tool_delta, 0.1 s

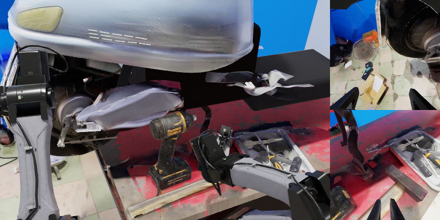R 172 754 843, 25 50 83, 94 7 -33, 15. L -347 481 718, -54 53 66, 83 46 31, 79. Camera 884, 0 56 83, 100 0 0

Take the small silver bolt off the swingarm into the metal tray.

R506450453513529486499 L500500500500500500501
